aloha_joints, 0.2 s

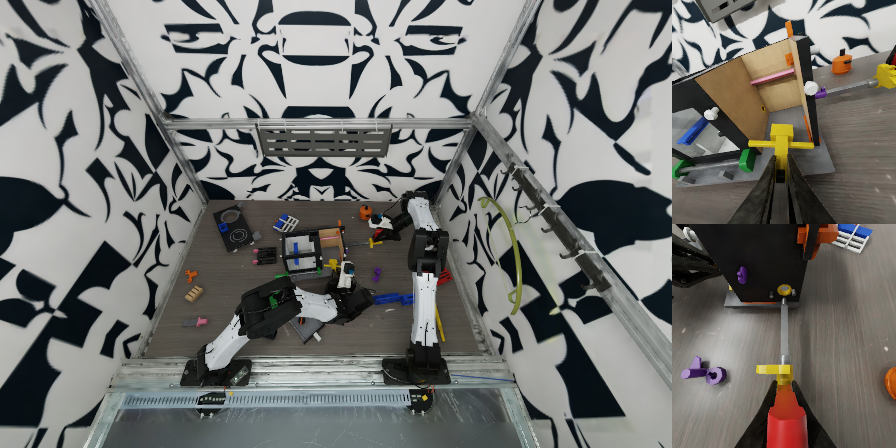R joints -5 149 136 -90 -44 -108, 465 -225 77, -10 69 -71, 99 14 0, 15. L joints -68 132 76 0 -74 -34, 319 -58 59, 95 21 -23, 12 -94 -33, 14. Camera -129 -46 891, 63 -2 -77, -1 -100 1
[-1.184, 2.299, 1.330, 0.004, -1.283, -0.593, 0.15, -0.084, 2.599, 2.378, -1.565, -0.761, -1.887, 0.16]

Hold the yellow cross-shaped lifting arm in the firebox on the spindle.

[-1.160, 2.313, 1.338, 0.056, -1.263, -0.540, 0.00, -0.084, 2.599, 2.378, -1.565, -0.761, -1.887, 0.00]
